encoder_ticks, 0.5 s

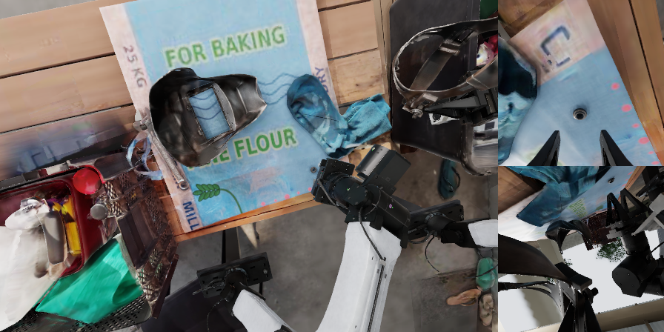R joints -4 116 90 -72 -72 104, 373 -175 180, 2 95 -31, -92 14 37, 10. L joints -48 114 85 -59 0 70, 254 26 55, 3 -2 -100, -88 47 -4, 41. Camera 432 235 623, -19 -6 -98, -23 -97 10
2003,3364,3067,1227,1232,3228,10,1497,3347,3020,1376,2046,2839,41

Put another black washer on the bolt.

2003,3364,3067,1227,1228,3228,0,1492,3357,3015,1386,2046,2833,42
